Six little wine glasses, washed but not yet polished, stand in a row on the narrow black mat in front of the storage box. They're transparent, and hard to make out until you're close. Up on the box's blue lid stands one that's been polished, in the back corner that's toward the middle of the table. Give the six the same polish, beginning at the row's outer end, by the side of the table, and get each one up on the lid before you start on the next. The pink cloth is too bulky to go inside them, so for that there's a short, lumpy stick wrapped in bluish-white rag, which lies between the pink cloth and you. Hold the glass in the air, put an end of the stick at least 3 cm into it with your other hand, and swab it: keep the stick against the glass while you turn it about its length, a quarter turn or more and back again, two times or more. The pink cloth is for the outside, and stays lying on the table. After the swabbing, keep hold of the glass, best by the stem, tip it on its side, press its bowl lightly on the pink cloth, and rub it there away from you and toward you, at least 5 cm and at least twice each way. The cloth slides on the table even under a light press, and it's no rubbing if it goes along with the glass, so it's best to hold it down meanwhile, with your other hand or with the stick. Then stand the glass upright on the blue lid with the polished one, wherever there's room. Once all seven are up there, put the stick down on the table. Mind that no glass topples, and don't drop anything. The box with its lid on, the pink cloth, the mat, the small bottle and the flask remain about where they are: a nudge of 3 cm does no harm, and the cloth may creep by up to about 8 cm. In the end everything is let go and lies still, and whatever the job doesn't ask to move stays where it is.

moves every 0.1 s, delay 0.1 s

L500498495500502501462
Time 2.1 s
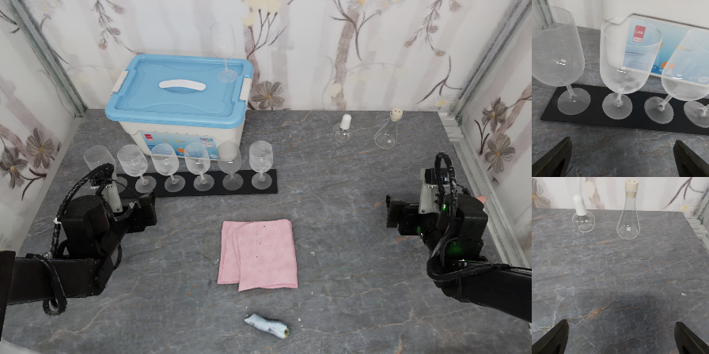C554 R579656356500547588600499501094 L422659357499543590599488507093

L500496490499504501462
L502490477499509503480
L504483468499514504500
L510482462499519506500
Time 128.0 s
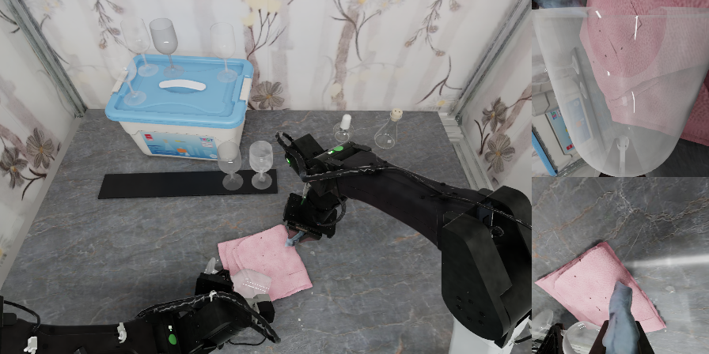C554 R513662334472596492594525476021 L477669315512558580482581444006

R504518491491498496490 L495517508499495509495
R504518488491498496490 L490518511497494510495
R505518487491498495490 L486518520496491510495
R505518487491498495490 L481519531495488510495
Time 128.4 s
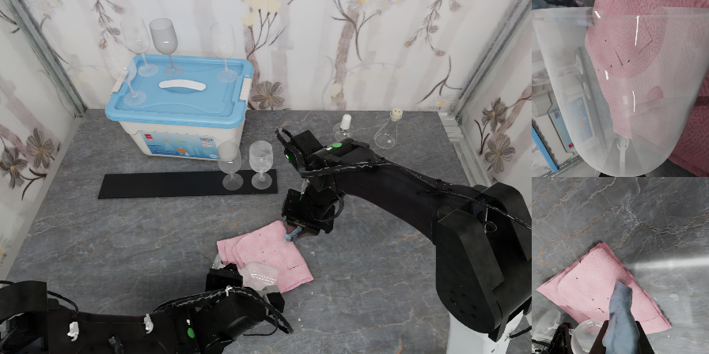C554 R513662336472596493594526476021 L481668320508556583486583446006

R505517487491498495490 L480519538495486509495
R505517487491498496490 L480520538495486509495
R505517487491498496490 L484519528495490509495
R505517487492498496490 L485519519495493509495
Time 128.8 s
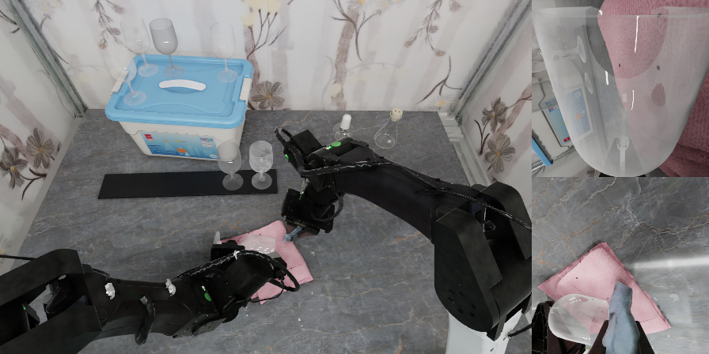C554 R513662336472596492594525476021 L479669335495555583497583445006

R505517488492498496490 L485519500494498510495
R505517488492499496490 L486518487494502510495
R505517487492499496490 L487518469493507511495
R505517487492499496490 L487518454493511512495
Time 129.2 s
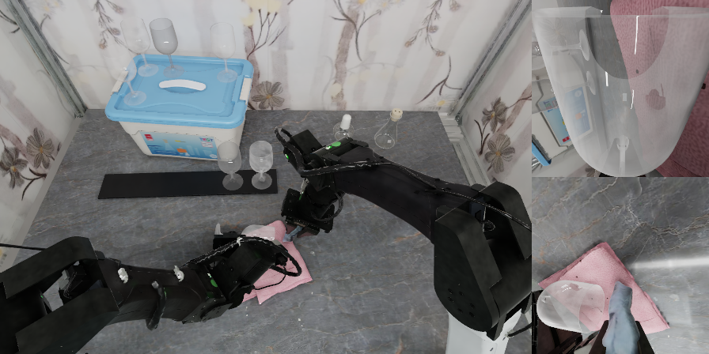C554 R513662336472596492594525477021 L479669336495555584498584445006

R505517487491499496490 L488518444493515513495
R506517487491499495490 L488518444494516513495
R506517487491499496490 L486517455494513512495
R506517488492499496490 L486518464494511512495
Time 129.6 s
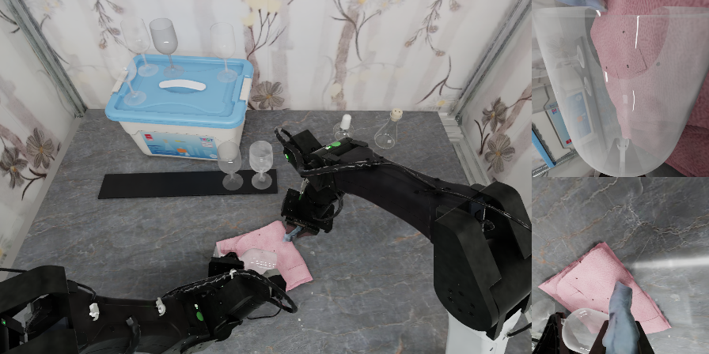C554 R513662336472596492594526477021 L480668321507555583489583446006

R506517488492499496490 L484519483494505512495
R506517487492499495490 L483519497494500512495
R506517487492499495490 L482519515495494511495
R506517487492499495490 L482519528495489511495
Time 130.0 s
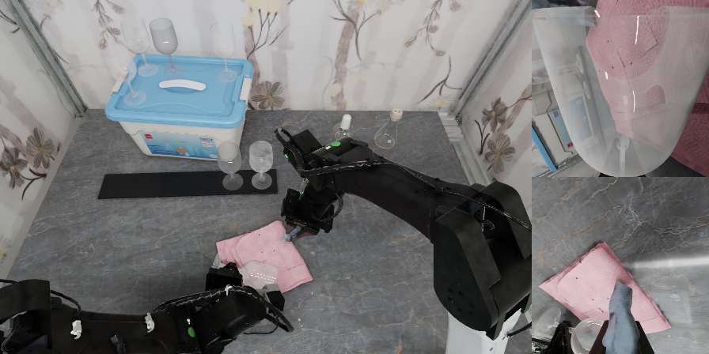C554 R513662336472596492594526477021 L481669320509555583488583446006

R506517487492499496490 L481519538495486511495
R506517487492499496490 L481519539495487510495
R506517487492499496490 L482518529495490510495
R506517487492499495490 L483518519495493510495
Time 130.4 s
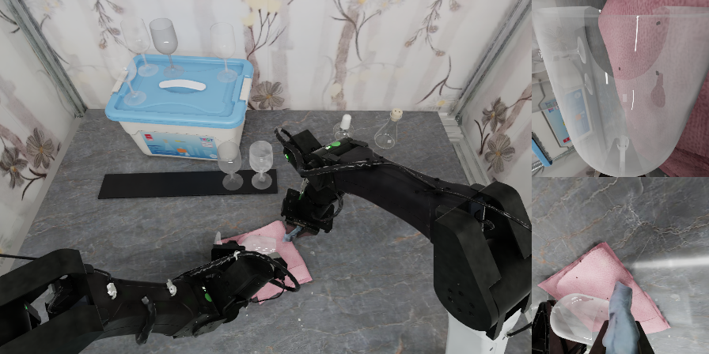C554 R513662336472596492594526477021 L479669335496555583497583445006

R506517487492499495490 L486518500494499510495
R507517487492499495490 L486518486493502511495
R506517487492499495490 L487518469493507512495
R506517487492499495490 L487518455493511512495
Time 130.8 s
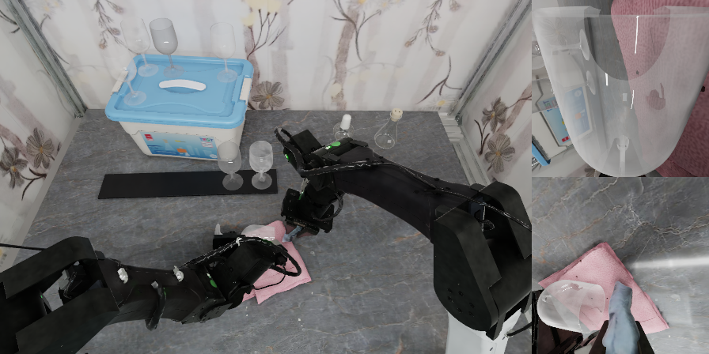C554 R513662336472596492594526477021 L479669337494555583498583445006

R506517487492499496490 L488518444493515513495
R506517487492499496490 L489517444494516513495
R506517487492499495490 L487517455494514513495
R507517487492499495490 L486518464494511513495
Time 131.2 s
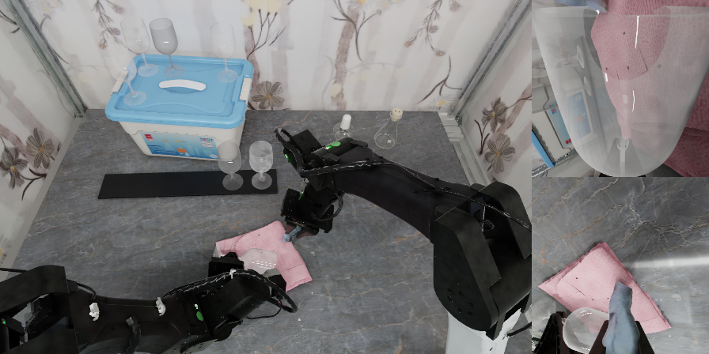C554 R513662336471595492594526477021 L481669321507555583489583446006

R506516488492499496490 L484509477496507509495
R506516488492499496490 L484498485498504504495
R506516488492499495490 L484485490501502499495
R506517488492499495490 L490474495504501494495
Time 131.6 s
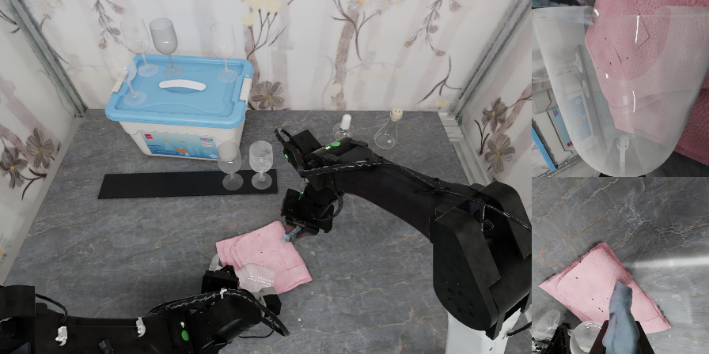C554 R513662336471595491594526477021 L479667317511556582486583446006

R506517488493499495490 L493481497503501496495
R506516488493499496490 L493495497
R506516488493499496490 L492507496499501506495
R506516488493499496490 L491511496499501507495
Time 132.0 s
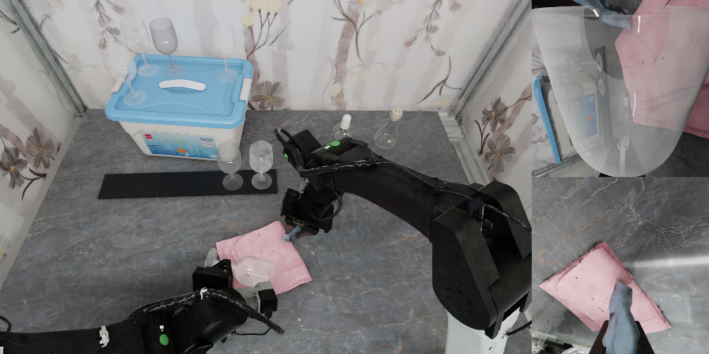C554 R513662336472595491594526477021 L479659317517550585495586450006

R506516488493499496490 L492510497499501507495
R506516488493499496490 L493509497499501506495
R506516488493499496490 L495507498499501505495
R506517488493499495490 L496505498499500504495
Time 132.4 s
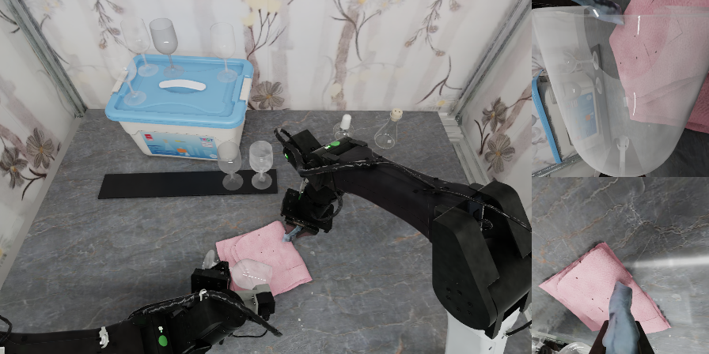C554 R513662336472595491594526477021 L477661316516552584492586449006

R507517488493499495490 L497504499
R506516488493499496490 L498503499
R506516488493499496490
R506516488493499496490
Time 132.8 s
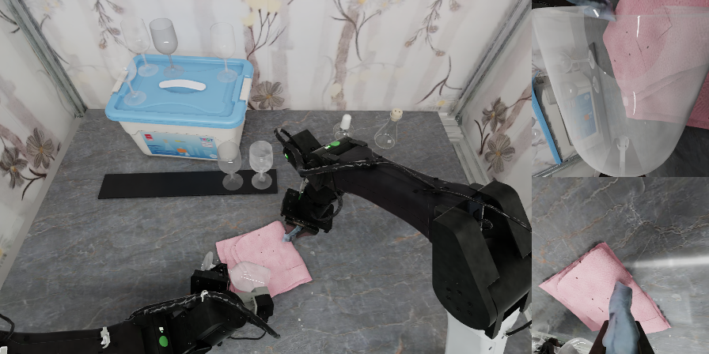C554 R513662336472595491594526477021 L477662315515553584489585448006

R506516488493499496490
R506516488493499496490
R506517488493499495490
R506517488493499495490
R506516488493499496490
R506516488493499496490
R506516488493499496490
R506516488493499496490
R506516488493499496490
R506516488493499496490
R507517488493499495490
R506516488493499495490
R506516488493499496490
R507511487494499496490 L499495502501500498495
R507506487495499497490 L496491504501499496495
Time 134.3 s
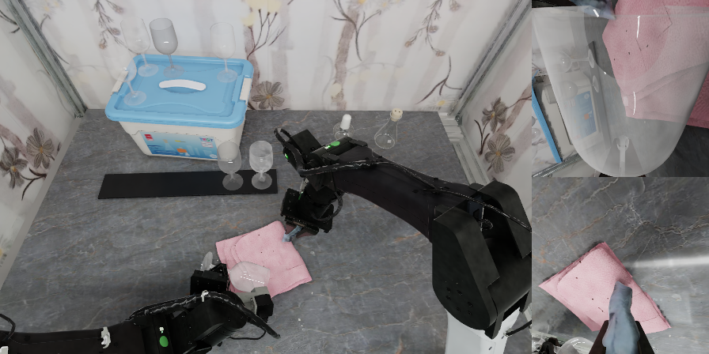C554 R513662336472595491594526477021 L477662315514553584489585448006

R508492485498499499490 L490480509501497491495
R509478484502499502490 L484470513502496486495
R510462482506499504490 L475460521502493479495
R508446484511499507490 L471456525501493474495
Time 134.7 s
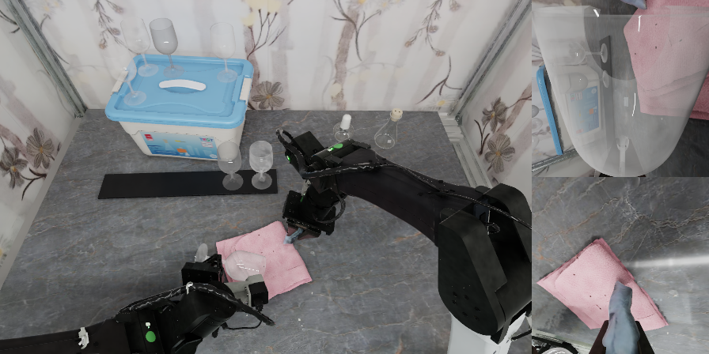C554 R515661332471595491594526477021 L472652320515547587506587452006

R504437484519499513490 L469453532501491467495
R502437481523499517490 L470451535501491461495
R500446475527500520490 L474447539502491455495
R496451477529500523490 L478439543505491451495
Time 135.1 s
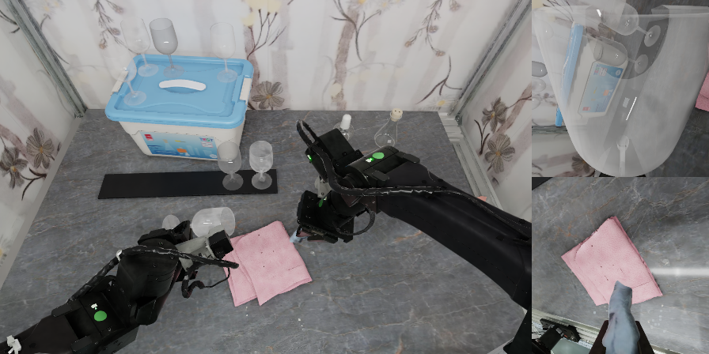C554 R518644325460591509590541484021 L457638333511540591544580459006

R493453478532501525490 L481433547507491448495
R491449482534502528490 L483430551510491446495
R490448485533502528490 L485435560511492449495
R490447488532502527490 L485440568511493451495
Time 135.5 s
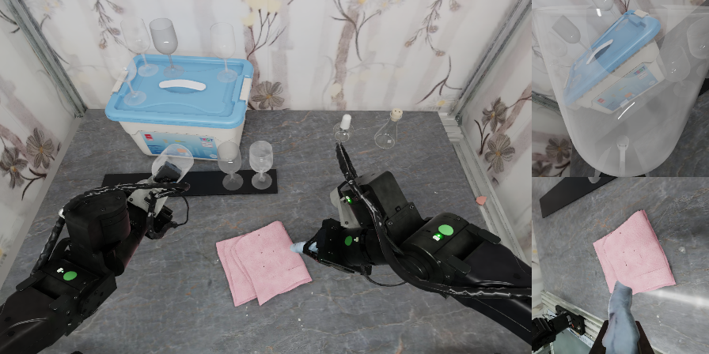C554 R518637314444577529581559498021 L447624347508532594579555474006

R491453495525503522490 L487450577511495458495
R492461500520503518490 L489457583512497464495
R494470505513503512490 L494466586512499471495
R495477506509503509490 L495472587512500477495
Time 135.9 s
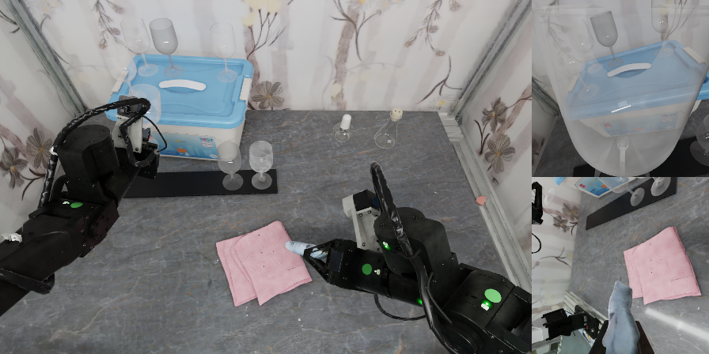C554 R517628310432558545569571512021 L439617377505527596598519490006

R496480505506502507490 L496477582512501482495
R496482503505501506490 L496480577512501485495
R497483502505501506490 L498490559511501489495
R497484502505501506490 L500498545510502492495
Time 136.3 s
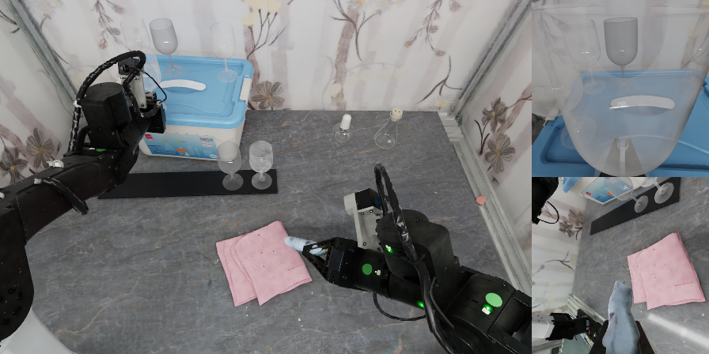C554 R516627311432556547568572513021 L436619403504522597600503495006

R498485502504500505490 L501500526508503495495
R498490501503500503490 L502496518508504497495
R499495501 L501494510507504499495
R499497500 L501498507506504500495
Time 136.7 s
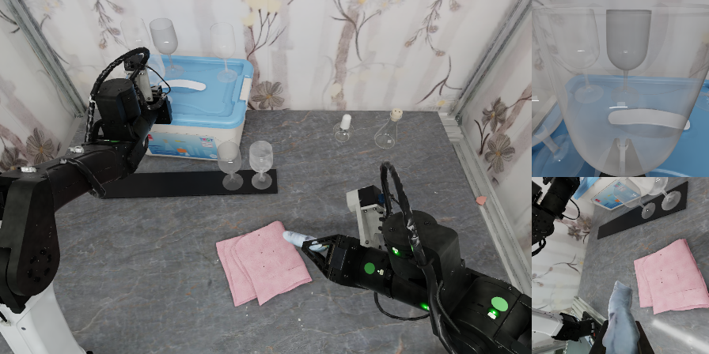C554 R516624312430552549565574515021 L437622409505520598600499495006

L501498504505503500495
L501498503504503500495
L501498502503503500495
L501498502503503500495
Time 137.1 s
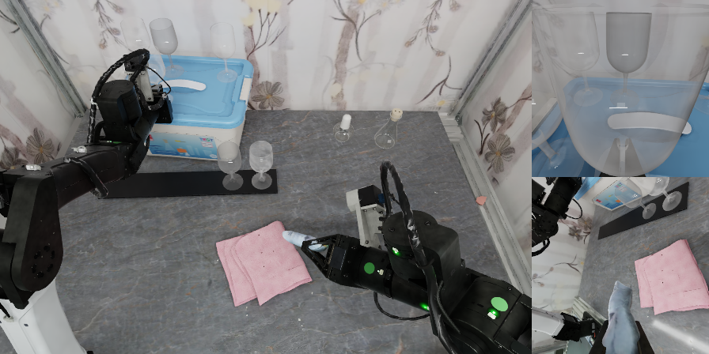C554 R516623312430551549565574515021 L437622410505518598600499495006

L501498502503503501495
L501498502503503501495
L501498501503503501495
L500498500502503501495
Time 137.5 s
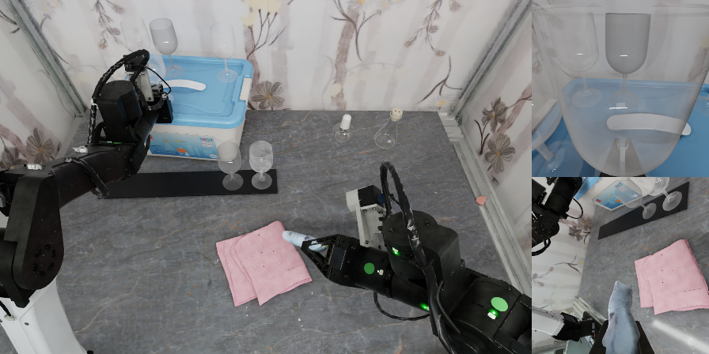C554 R516623312430551549565574515021 L437622410506516598600498494006

hold
hold
hold
hold
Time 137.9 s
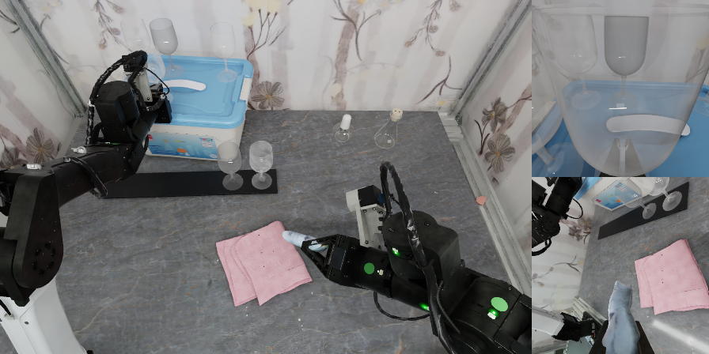C554 R516623312430551549565574516021 L437622410508515599600499492006

hold
hold
hold
hold
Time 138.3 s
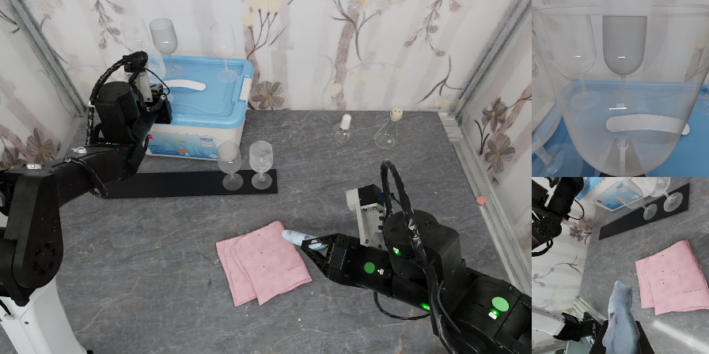C554 R516623312430551550565574516021 L437622410508515599600499492006

L500502500
L500506500
L500506500500499500528
L500504501500499500528
L500505501499499500519
L500507501
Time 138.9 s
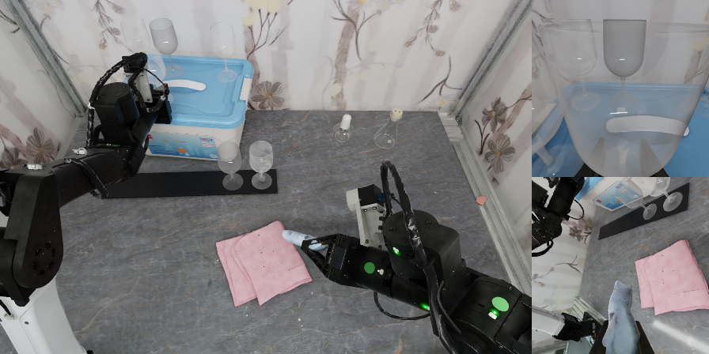C554 R516623312430551550565574516021 L437621410508513599600499492033

L500509501
L500509501
L500505501
L500501500
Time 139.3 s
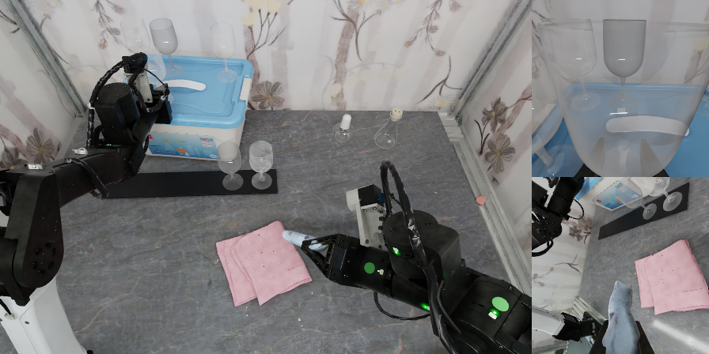C554 R516623312430551549565574516021 L437622410508514599600499492033

L499497495
L499496490
L498491477
L497485465
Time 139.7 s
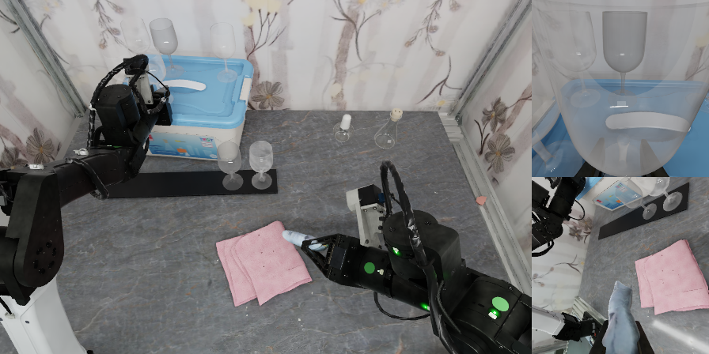C554 R516623312430551549565574516021 L437625408508517598600499492033

L496470451
L495461443503500499500
L501461431
L506464424501502499500
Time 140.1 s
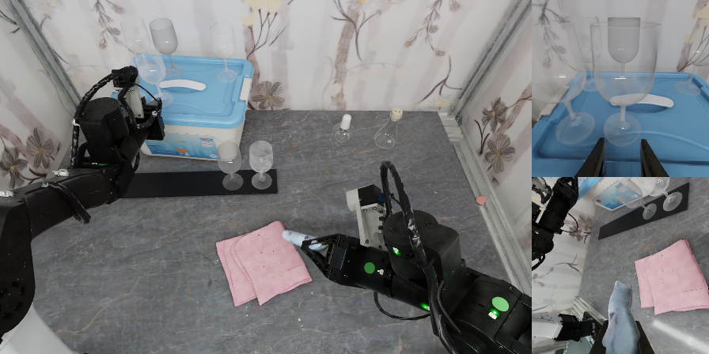C554 R516623312430551549565574516021 L436619394508516598600500492033

L526479421498506500500
L546492423496510500500
L559521434493513501500
L559545445490514502500
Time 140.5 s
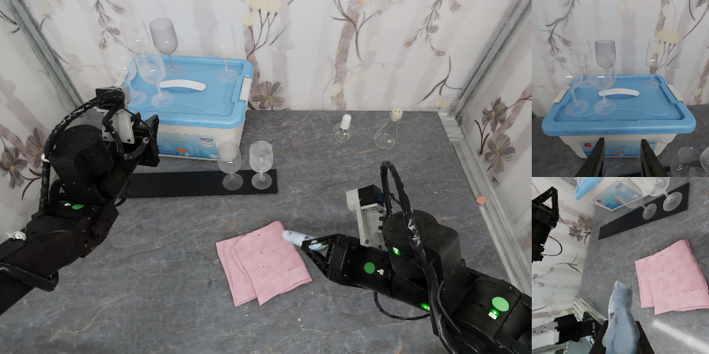C554 R516623312430551549565574516021 L449610366520513597598500480033

L543563466490510502500
L531565480493508501500
L520554494498505499500
L515545502501505498500
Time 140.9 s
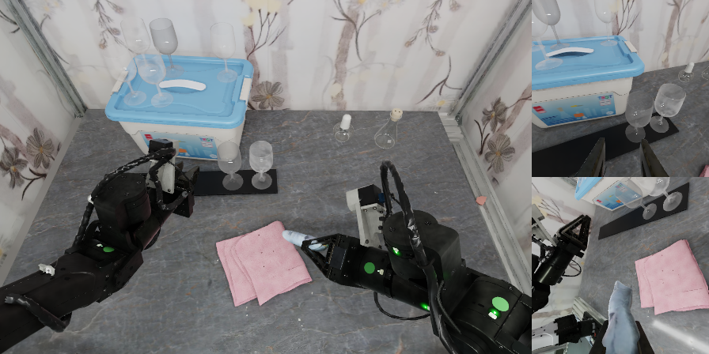C554 R516623312430551549565574516021 L462636356530529591595502468033

L515534508504505496500
L517529510507505495500
L520527515508506495500
L522528518508506495500
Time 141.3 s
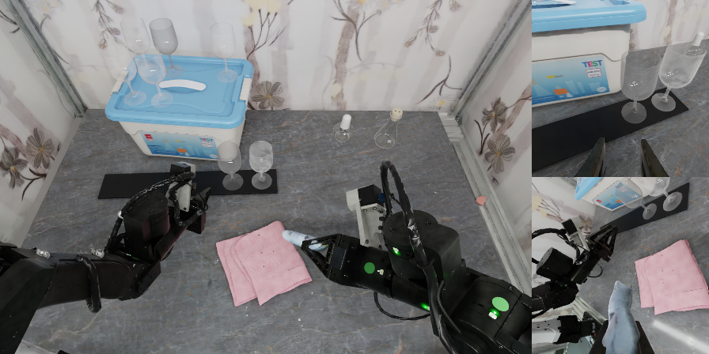C554 R516623312430551549565574516021 L464655358532533589594501465033

L522521523509505494500
L523511529511504494500
L520497527512503493500
L515492521511503494500
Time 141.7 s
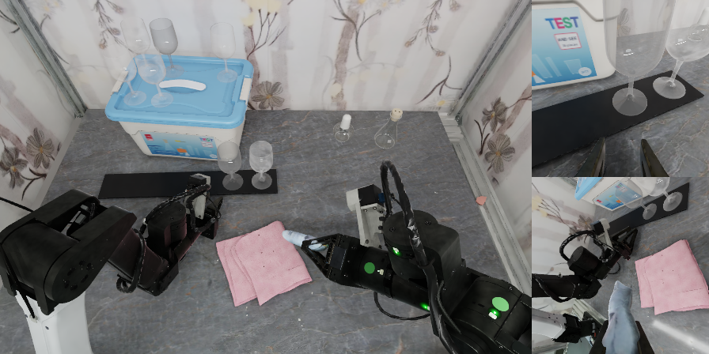C554 R516623312430551549565574516021 L469669364535531588593500463033

L510488511508502495500
L508488506505502496500
L506489504504502497500
L506492503503502498500
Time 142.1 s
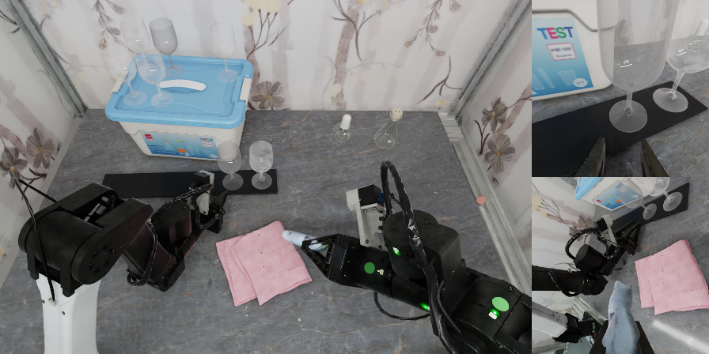C554 R516623312430551549565574516021 L470667367536525590593500462033

L506493502502502498500
L505494502
L504496501
L503497501
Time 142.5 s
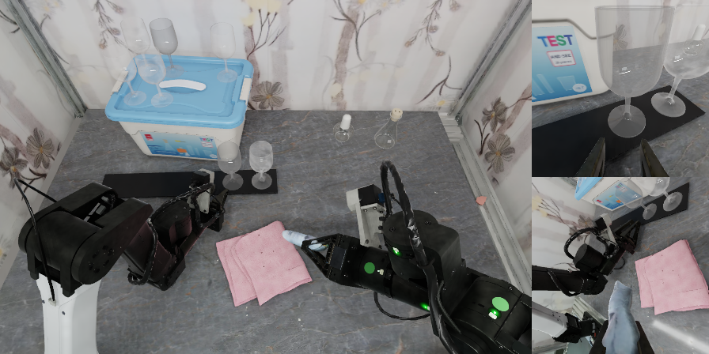C554 R516623312430551549565574516021 L471666367538523590592500461033

L502498500
L501499500
hold
hold
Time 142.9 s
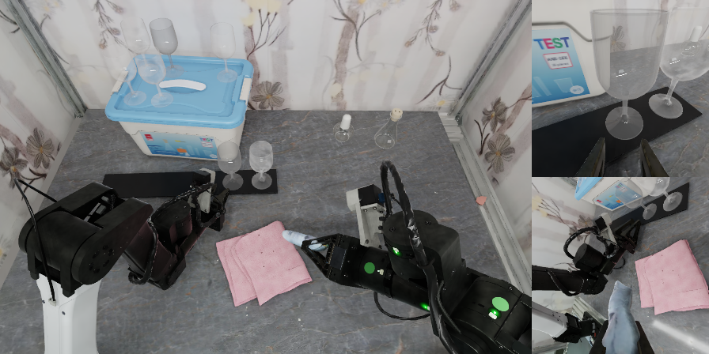C554 R516623312430551549565574516021 L472666367539523589592500460033

L502499504
L504500508501500499500
L509501518503500499500
L512506524503500499500
L513509526502500499500
L511507524503500499500
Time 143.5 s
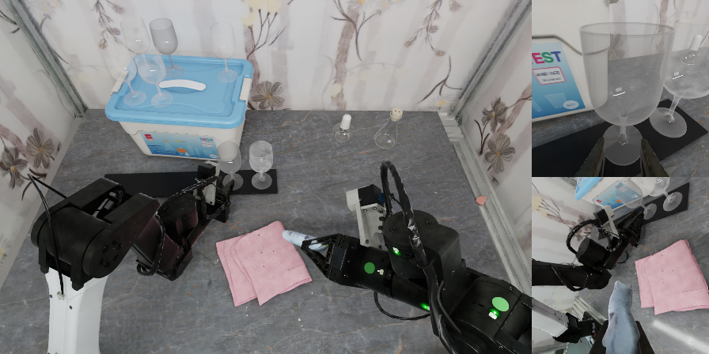C554 R516623312430551549565574516021 L476665375540518590592499460033

L508506518
L505507513501500500500
L502507506
L500507502
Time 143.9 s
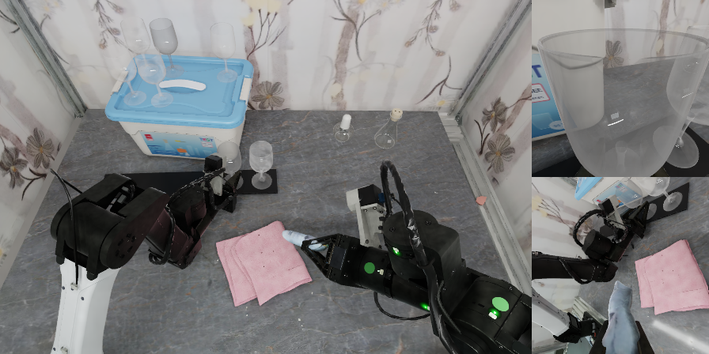C554 R516623312430551549565574516021 L478665380540514591592499460033

L499507500
L499507500
L499507500
L499507500
L499506500
L499505500
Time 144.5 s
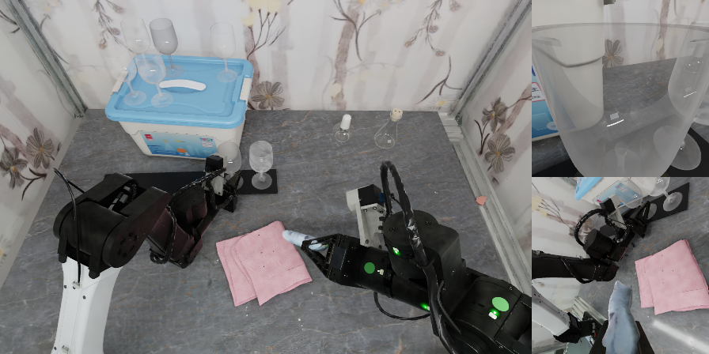C554 R516623312430551549565574516021 L478666380540515590592499460033

L499502500
hold
hold
hold
L500501500500500500467
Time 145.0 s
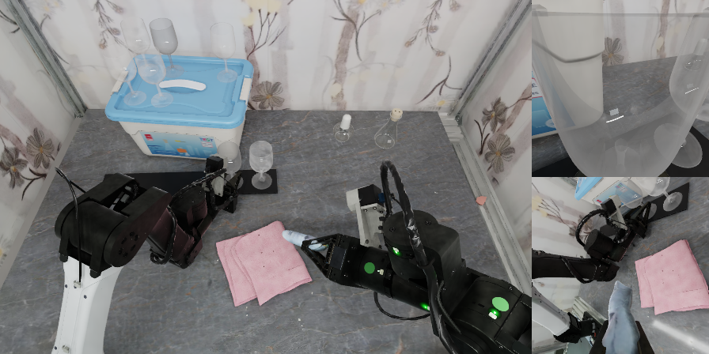C554 R516623312430551549565574516021 L478666380540515590592499460033

L500501500500500500467
L500501500500500500488
L500501500500499500495
L500501500500500500495
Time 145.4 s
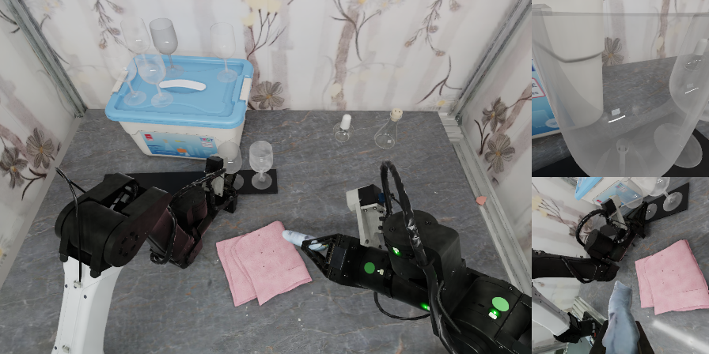C554 R516623312430551549565574516021 L478666380540515590592499460007

L499501500500499500495
L499495498
L498490496
L494478486498502504494
L491466476497504507494
L487462462497510515495
L488460455498515520495
R496503501 L485474453498518525495
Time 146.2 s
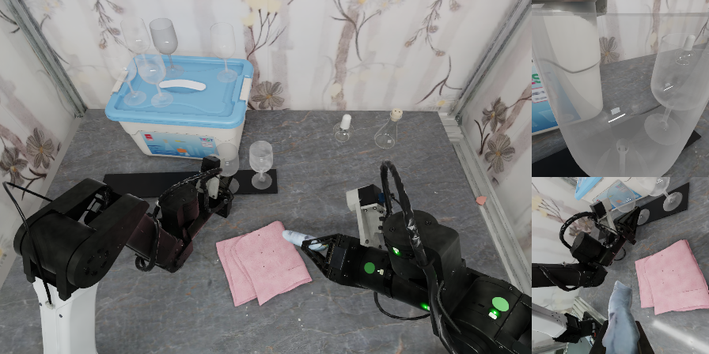C554 R516623312430551549565574516021 L476657370544523587588507453006

R491505502 L485489453496520528495
R482509504 L487503455496522530495
R475513507 L487511455496524531495
R470515510 L487515456497526532495
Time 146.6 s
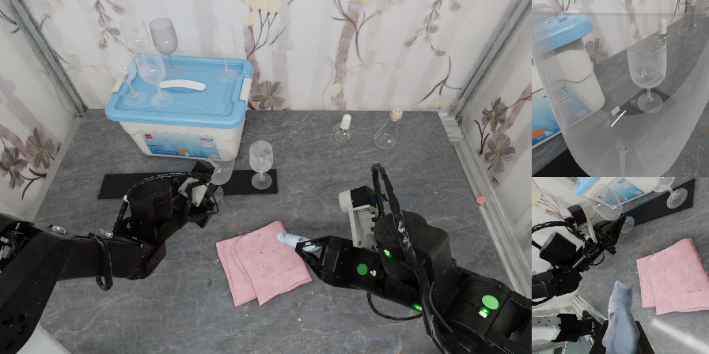C554 R511625311429552547566573518021 L470652359551536578574528438006

R469515511500503502490 L487516458498528532495
R469513512500503503490 L488517458499529532495
R469511513501504504490 L488517459500530532495
R469509513501504504490 L489514461500530530495
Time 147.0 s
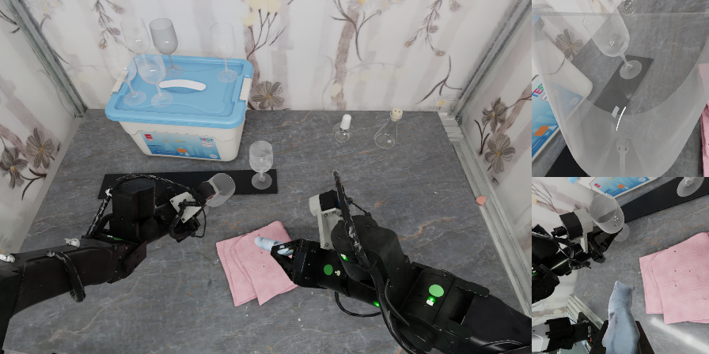C554 R501632313430554546567572517021 L465657348555554564545546423006

R468507513501504504490 L489509464501529529495
R473503512501503505490 L492503471502524523495
R479501511502503505490 L494500476502520517495
R488499508501503504490 L497499483501513510494
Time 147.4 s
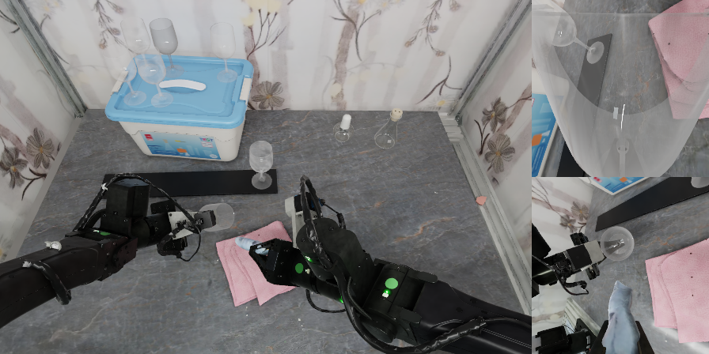C554 R493635315430554546567572518021 L462660341553567553516553417007

R493498506501503503490 L498496489501508505494
R496498505500503503490 L500492494502505501494
R498499504500503502490 L501489497502503500494
R499501503499503501490 L501488499502502499494
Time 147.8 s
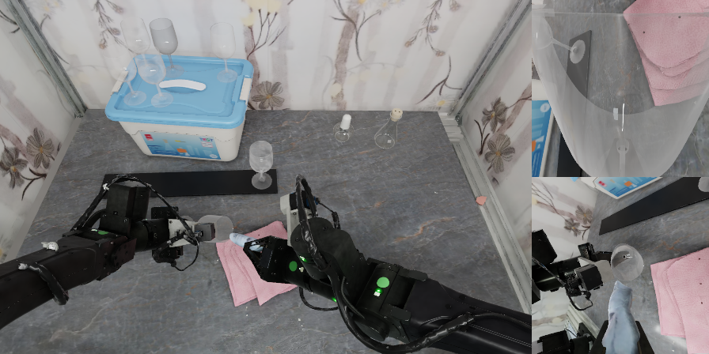C554 R491634316429551548565573518021 L461662338552571548505553415007

R499502502 L501488499502502498494
R499503502 L502489500502501498494
R499502501 L502493500
L502498499
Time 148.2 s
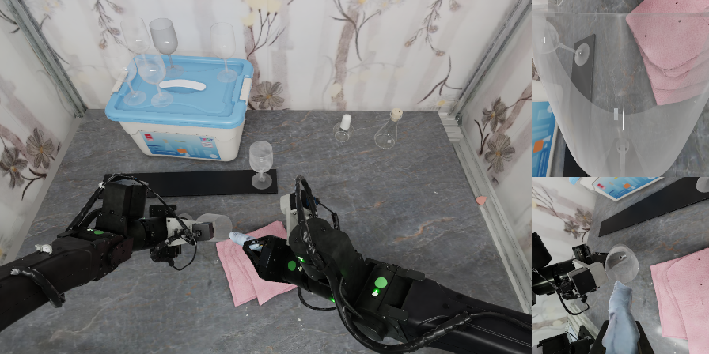C554 R491635317430551549565574516021 L461659338553570549504555417007

hold
hold
hold
hold
